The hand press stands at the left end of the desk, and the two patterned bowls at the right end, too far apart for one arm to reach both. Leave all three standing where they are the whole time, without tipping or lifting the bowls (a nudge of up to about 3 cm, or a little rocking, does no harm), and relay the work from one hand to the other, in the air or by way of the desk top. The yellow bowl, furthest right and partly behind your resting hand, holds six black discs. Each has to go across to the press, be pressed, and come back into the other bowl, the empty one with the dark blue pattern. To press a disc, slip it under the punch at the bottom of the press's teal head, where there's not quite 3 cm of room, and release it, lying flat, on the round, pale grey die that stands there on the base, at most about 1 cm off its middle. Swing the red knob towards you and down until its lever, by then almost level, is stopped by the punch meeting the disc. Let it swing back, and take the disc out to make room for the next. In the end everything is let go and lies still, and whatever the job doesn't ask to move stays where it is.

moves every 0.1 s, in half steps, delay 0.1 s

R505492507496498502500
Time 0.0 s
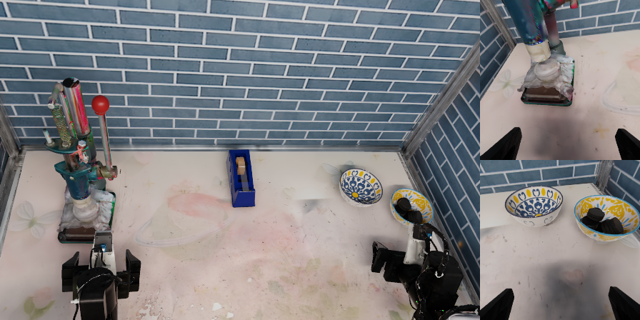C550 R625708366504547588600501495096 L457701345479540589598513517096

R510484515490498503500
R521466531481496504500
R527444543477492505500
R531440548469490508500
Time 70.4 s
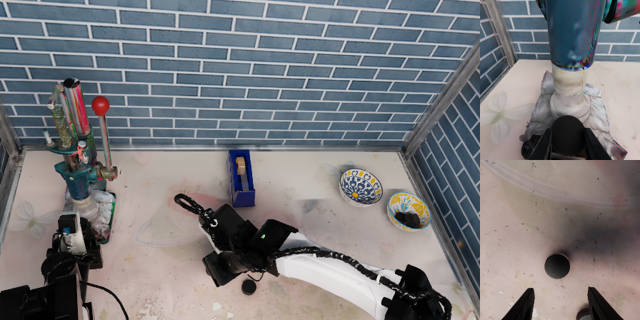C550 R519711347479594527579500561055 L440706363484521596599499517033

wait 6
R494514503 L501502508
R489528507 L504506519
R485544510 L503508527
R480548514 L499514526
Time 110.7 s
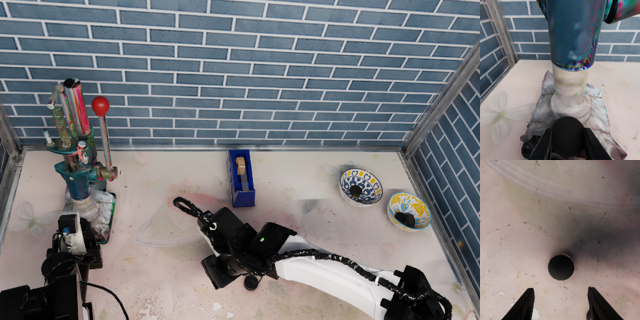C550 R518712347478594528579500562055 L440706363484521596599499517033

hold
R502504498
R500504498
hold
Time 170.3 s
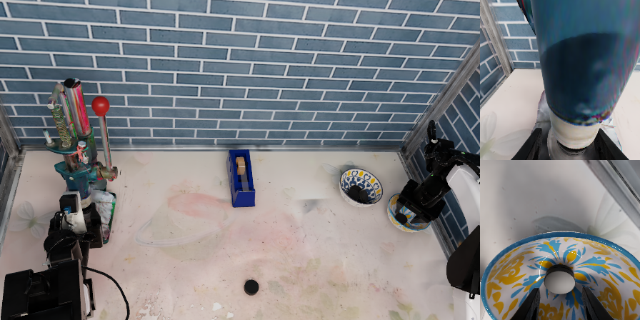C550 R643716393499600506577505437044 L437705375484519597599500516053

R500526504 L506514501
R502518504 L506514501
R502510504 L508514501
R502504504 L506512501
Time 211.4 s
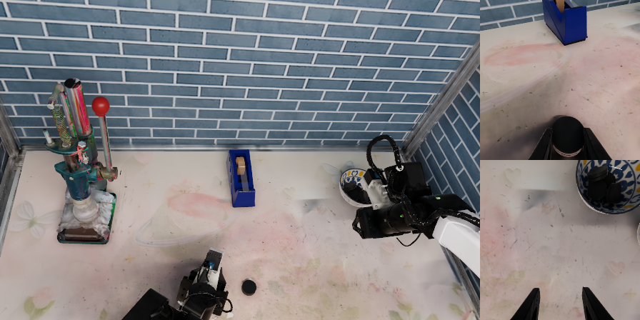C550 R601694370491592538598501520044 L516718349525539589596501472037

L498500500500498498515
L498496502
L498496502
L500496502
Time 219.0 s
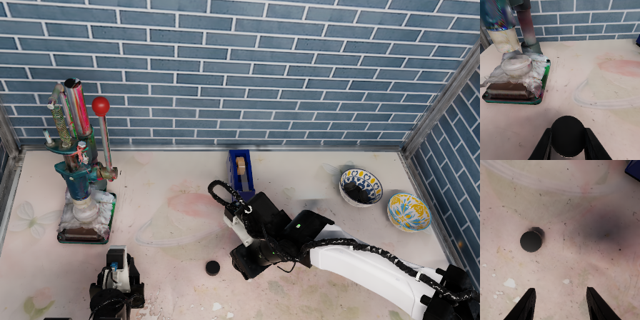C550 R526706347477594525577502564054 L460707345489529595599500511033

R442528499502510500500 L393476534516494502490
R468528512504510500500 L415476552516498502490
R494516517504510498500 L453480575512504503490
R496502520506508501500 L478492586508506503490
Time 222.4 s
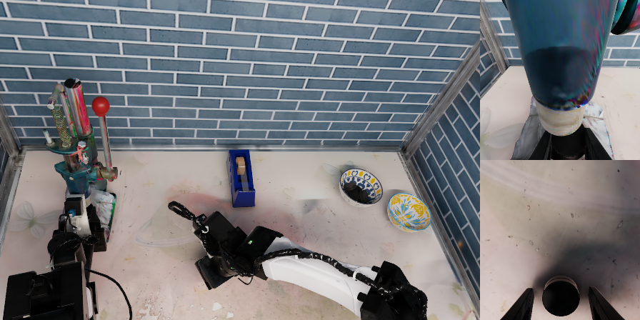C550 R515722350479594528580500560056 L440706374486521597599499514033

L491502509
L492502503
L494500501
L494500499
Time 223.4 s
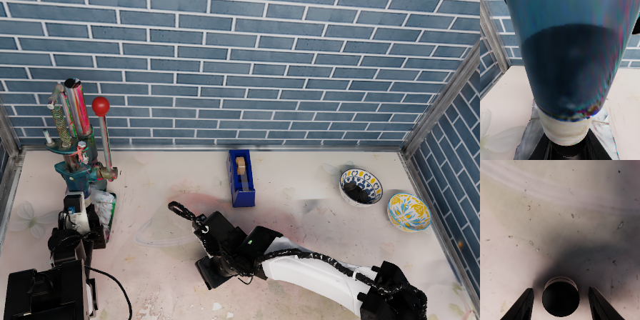C550 R515722350479594528579500561056 L439706375484521596599499516033

hold
R502502498498500500464 L500500500500502500518
R502502498498500500464 L500500500500502500518
R502500498498500500482 L500500500500502500513
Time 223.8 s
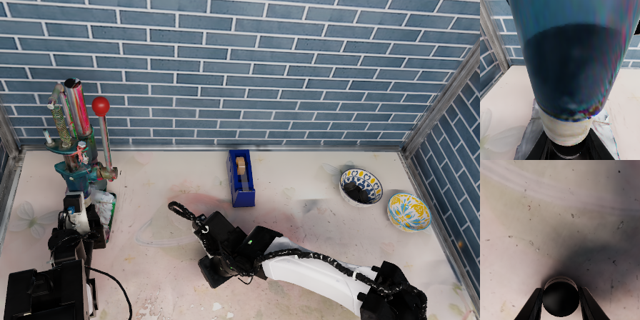C550 R515722350479594527579500561033 L439706375484521596599499516049

R502500500500500500489
R502500500500500500489
R502500500500500500489
R502480500 L504500484
R502460498 L508500467
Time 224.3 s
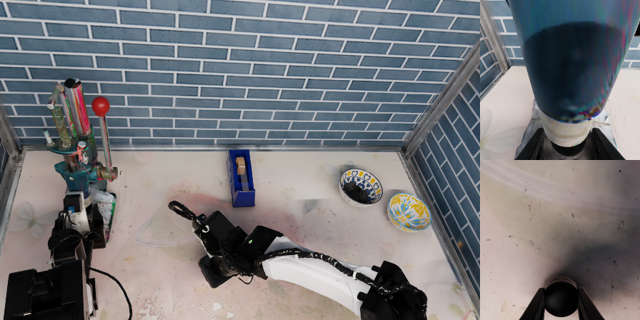C550 R515722350479594527579501561033 L439706375484521596599499516049

R514422504500502500490 L513498445
R523388511502506500490 L516488431
R571388531502516502490 L520470412
R615394546504526502490 L519434404508500503500
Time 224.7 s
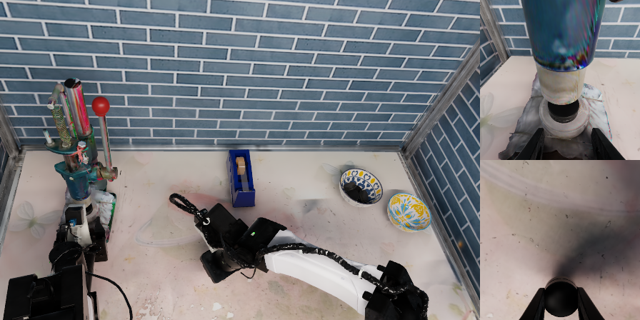C550 R518715352481595526581500559033 L442711365485527595599498516049

R651408554506534503490 L524374436511502505500
R658424559506536503490 L527334475513504506500
R652440556506536503490 L530322505508506503500
R644448557508534503490 L533342510
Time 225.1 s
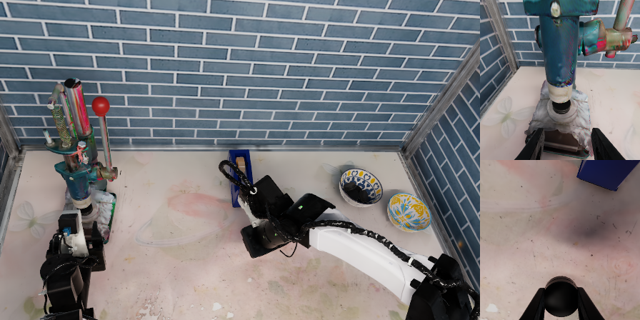C550 R543704362486595529590500543033 L445685359486516598599500515049

R644454559508534503490 L535370512486504498500
R643454565510534503490 L534390506480502496500
R641458569510532503490 L530392504478500495500
R639464571510530503490 L528386501480498496500
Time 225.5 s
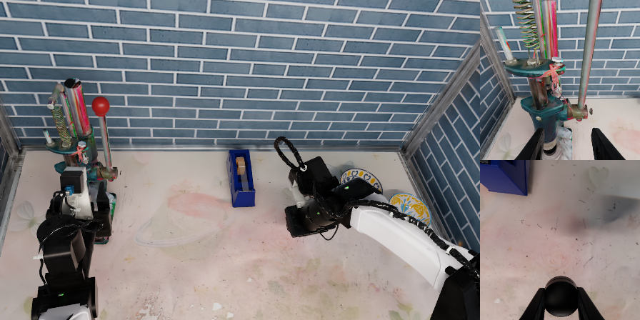C550 R568702374493595531597500522033 L451659364490515598600500510049

R634470572510530503490 L528382505482498496505
R630474576510528503490 L525378507484498496505
R625476583510528503490 L515410530484498498500
R622486589510528501490 L506442555484498498500
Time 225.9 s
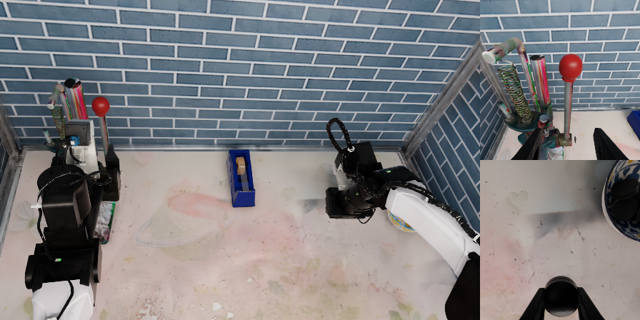C550 R593699387499593536600500503033 L456632368492515599600500508054

R612502576504524500490 L494500584482496498500
R600510560500522500490 L491532594480496498500
R570504542500514500490 L491532575484496498500
R547498532500510500490 L492508553492496499500
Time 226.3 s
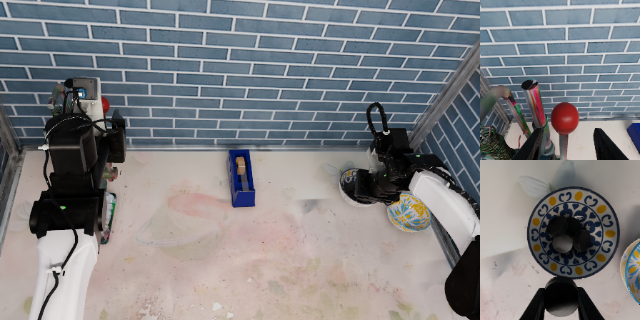C550 R612700399505593537599500487033 L456634384493523597600500508054

R518494514 L493488521
R503492506 L496480504
R494496499 L498486496
R492496499 L498490496
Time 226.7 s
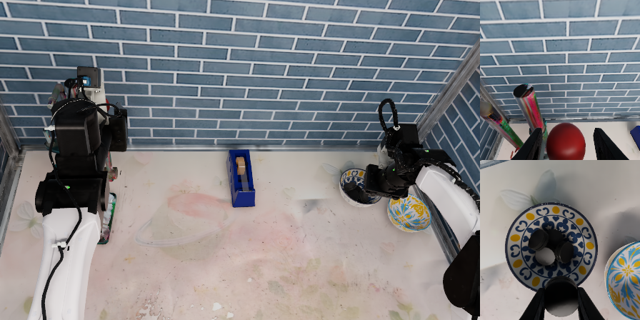C550 R616700401506593536599500485033 L455633387492524597600500508054

R492496501 L498490496
R492496501 L498488496
R494496503 L498488498
R494496501 L498490498
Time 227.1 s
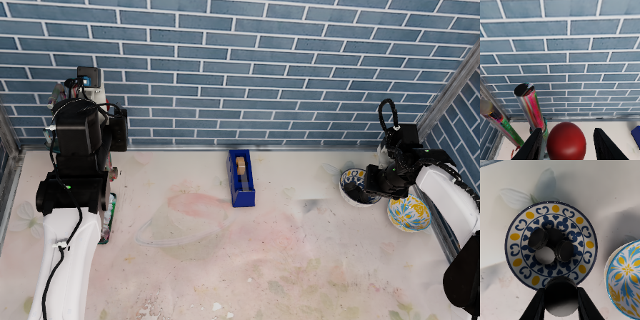C550 R616700401506593536599500485033 L455633387491524597600500509054

R494496501 L500492498
R496498502 L500496498
L500496498
L500496498
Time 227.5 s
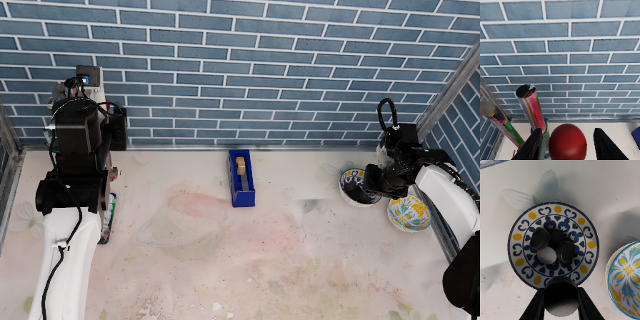C550 R615700401505593537599500485033 L455633387491524597600500509054

L500496498
L500496498
L500496498
L500496498
L500496498
L500496498
hold
L500498498502500500467
L502496498502500500466
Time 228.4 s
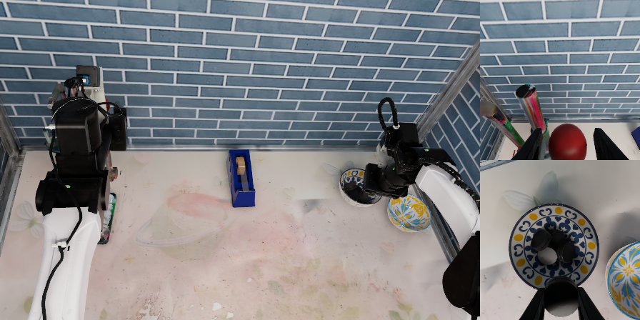C550 R615699401505593537599500485033 L455633387491524597600500509038

L500498498502500500482
L502496498502500500489
L502498498502500500489
L502498498502500500489
R500510504498498500490 L503498494
R499518508496496500490 L503498490500502500490
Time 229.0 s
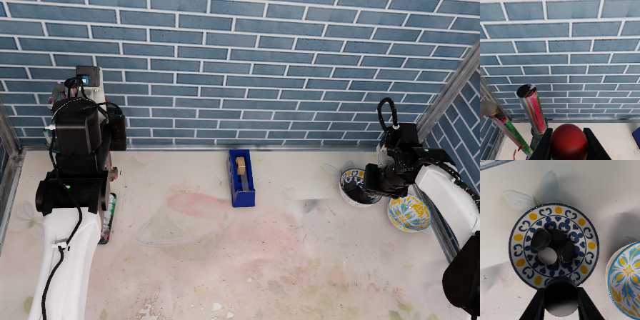C550 R615700402505593537599500486033 L455633387490524597600500510032

R500536514494494501490 L503500488
R502548516494494501490 L504500484
R502550514496494502490 L502502480
R500544514 L501502476496500500490
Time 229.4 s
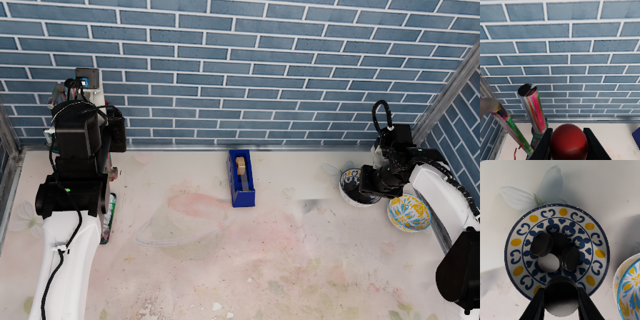C550 R614707403504594533599500489033 L455633385490523597600500510032

R502532518 L501504476
R504528521 L501504474494502499490
R504522515 L502510466492502499490
R507516509 L505514458490502499490
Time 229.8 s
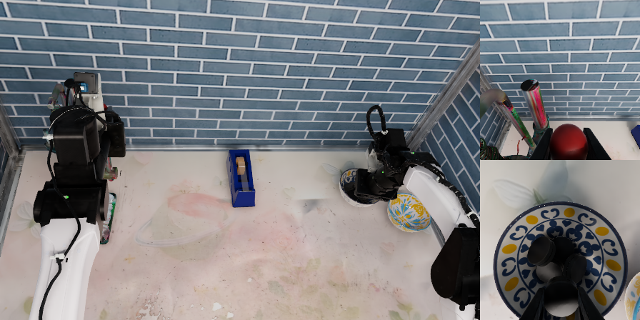C550 R614711405503594533600500490033 L455633383490523597599500510032

R507506505502502500514 L508518449490504499490
R507504505502502500511 L508522447488504499490
R508504503502502500508 L509528443486504498490
R508504503 L509532443486506498490
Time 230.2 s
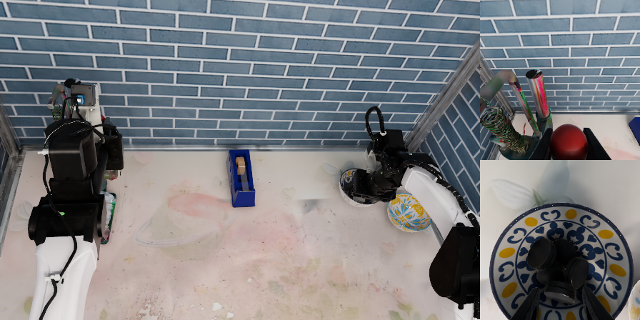C550 R614711406503594534600500490044 L455634375490525596599500510032

R507486495 L509542437484506498490
R504468484 L512550433482508498490
R497440471498498500500 L514558429480508498490
R493410461 L515566427480508496490
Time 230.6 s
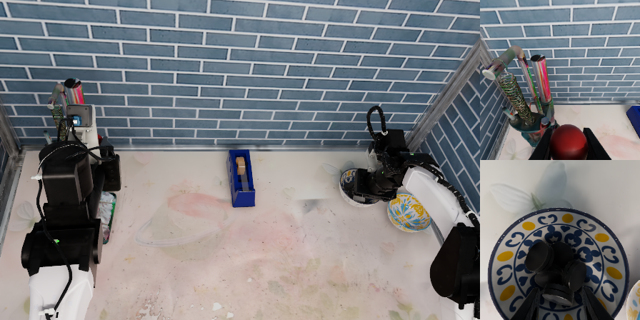C550 R614711406503594533599500490044 L456637365490528596599501510032

R481404439502490500500 L514576429478508495490
R468402426510482501500 L514584431476510495490
R463418407512476501500 L516592431476510495490
R450438408512472501500 L516600431474510495490
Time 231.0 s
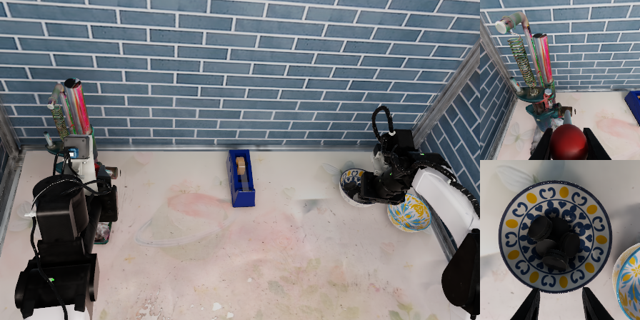C550 R613703394502595531600499495044 L456644354491531595600501510032

R446450413514470504500 L516610431472510495490
R446456415514468504500 L516616435470510495490
R451456420514470504500 L515624437471510493490
R454452428516472504500 L517632438471510493490
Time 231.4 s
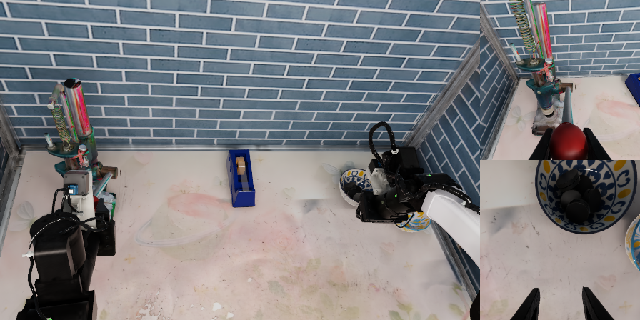C550 R606700378497595533600500509044 L457655344491536593600502509032

R462458447514478504500 L517640438469512492490
R471466458512482503500 L515646437467512492490
R480474478510490503500 L517658442467512492490
R487480486508494503500 L517672440465512492490
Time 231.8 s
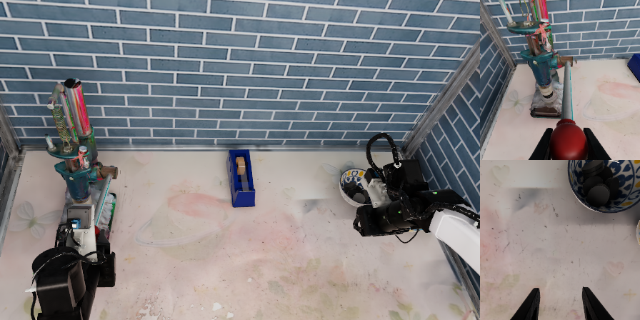C550 R602696371493593536598500518044 L457669338493539592600502507032

R489480495506496501500 L518674436455510491490
R491478495506496503500 L517674427443508489490
R491478495506496501500 L518680419431508488490
R491478495506496503500 L519700408421508487490
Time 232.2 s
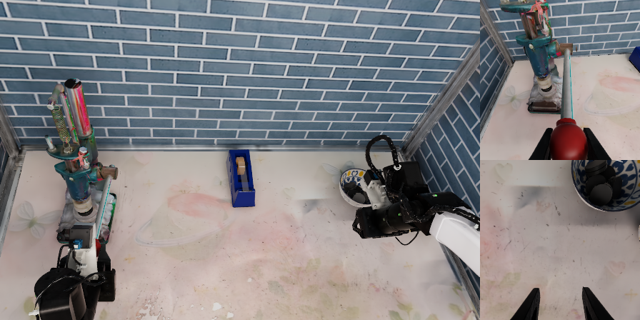C550 R602696371493593536598500519044 L457676337493536593600503506032

R493480495506498503500 L519698408421508489490
R495488495 L521696410421506489490
R498496496 L521694410419506488490
R498504498 L521694410419506488490
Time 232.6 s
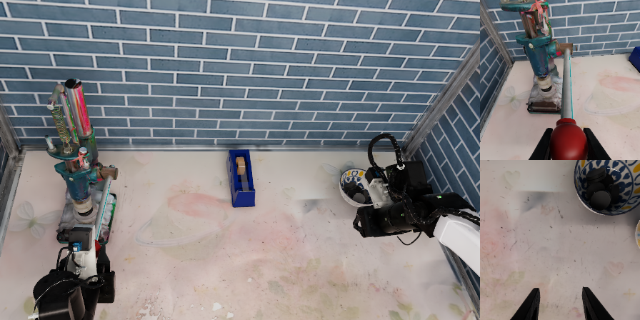C550 R601693370491592539598501520044 L457676336494536593600503506032

R500504498 L521694410419506488490
R500504500 L521694410419506488490
L521694410419506488490
L521694410419506488490
L521694410419506488490
L521694410419506488490
L521694410419506488490
L521694410419506488490
L521694410419506488490
R500500500 L500500500500500500490
hold
L500508498
L500514496
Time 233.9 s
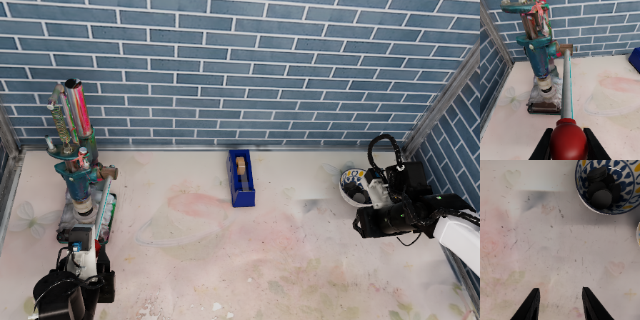C550 R601694370491592539598501520044 L457675336493535593600503506032

L498516496494500499490
L498516496492500499490
L498518496492500499490
L500518496492500499490
L500518496492500499523
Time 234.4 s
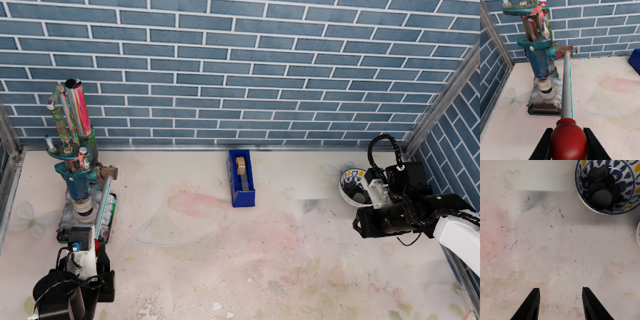C550 R601694370491592539598501520044 L457675336493534594600503506032

L500518496492500499523
L500516498494500499516
L500506500
hold
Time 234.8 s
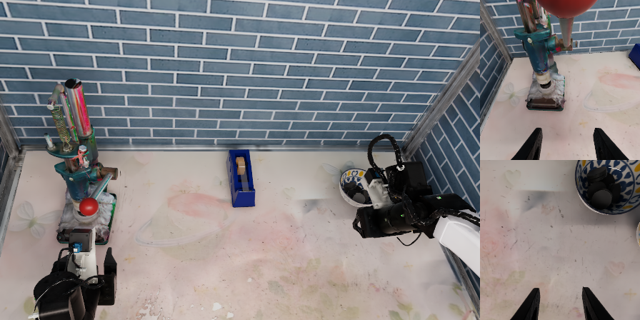C550 R601694370491592539598501520044 L457677336494538592600502506053

hold
hold
hold
hold
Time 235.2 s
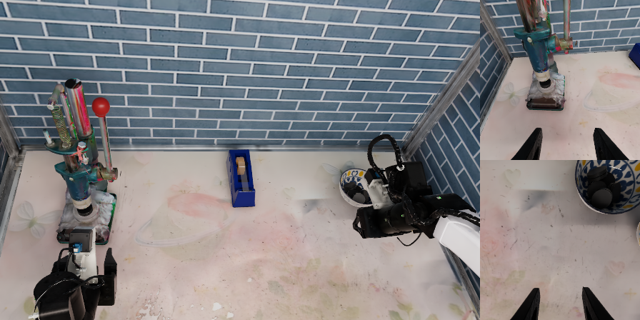C550 R601694370491592538598501520044 L457678336494538592600502506053

L500498504
L498496504
L498496502
L500496502
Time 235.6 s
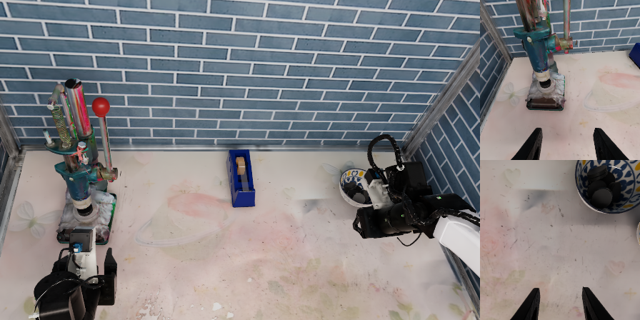C550 R601694370491592538598501520044 L457678336494538592600502506053

hold
hold
hold
hold
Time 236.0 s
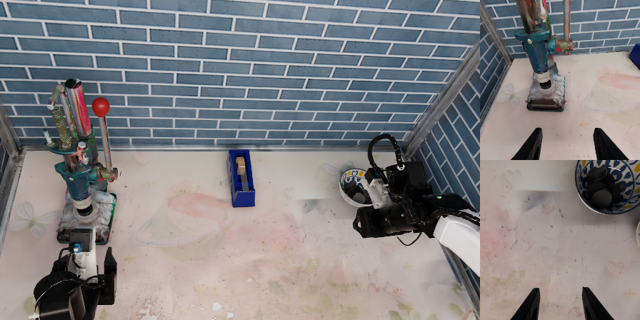C550 R601694370491592538598501520044 L457677336494537593600503506053

hold
L498500504
L494504513
L486508531504498500500
L478510546508496499500
L471508561512494499500
L464506570518494500500
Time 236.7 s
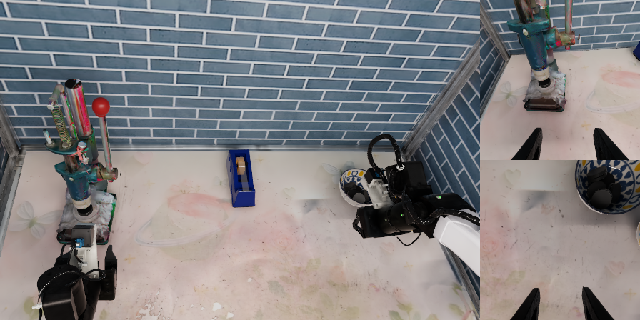C550 R601694370491592538598501520044 L456684341494540591600502506053

L456506579522492501500
L452504583528490501500
L452502583532490502500
L453506575532490502500
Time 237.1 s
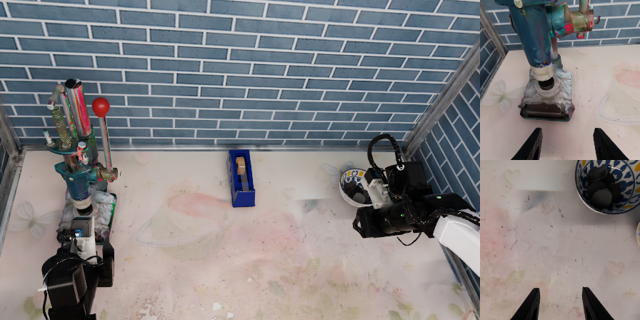C550 R601694370491592538598501520044 L451695351492539592600501508053

L454508567532490502500
L457508555532490502500
L460508546530490502500
L466504536528492501500
